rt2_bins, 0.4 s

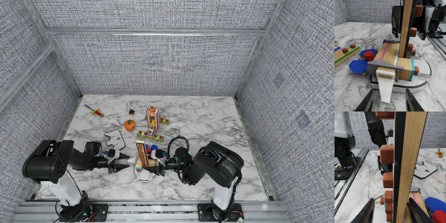R 192 30 101, 9 99 -12, 100 -9 -1, 49. L 220 139 47, 11 -97 -20, -99 -11 0, 44. Camera -128 -60 869, 64 -1 -77, 0 -100 1

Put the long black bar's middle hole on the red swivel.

0 128 130 128 128 128 128 121 128 128 128 128 128 128 133
